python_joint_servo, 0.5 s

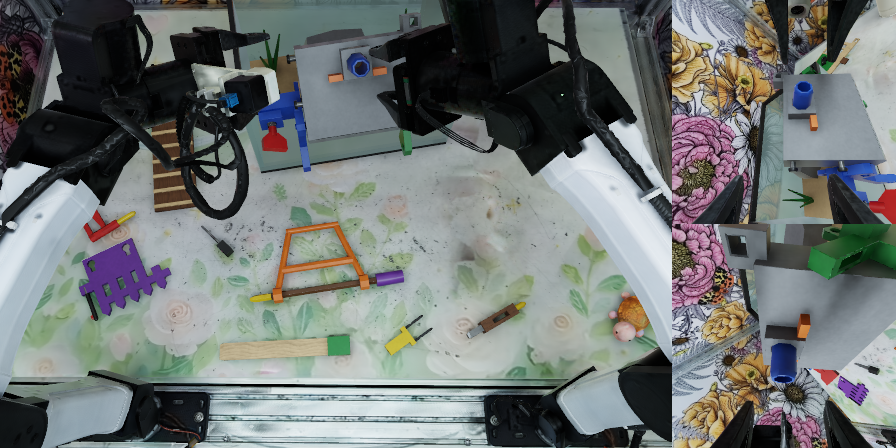R joints 30 94 101 -46 -13 98, 379 -42 317, 54 57 -62, -64 -20 -74, 50. L joints -14 82 78 -21 39 69, 381 99 329, 52 -78 -34, -66 -12 -74, 61. Camera -1 3 844, 34 2 -94, 1 -100 -2
right.servo_j([0.522, 1.647, 1.760, -0.809, -0.224, 1.718])
right.gripper.move(0.050)
left.servo_j([-0.250, 1.436, 1.358, -0.369, 0.676, 1.197])
left.gripper.move(0.061)

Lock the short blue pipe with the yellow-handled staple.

right.servo_j([0.536, 1.584, 1.606, -0.856, -0.258, 1.269])
right.gripper.move(0.062)
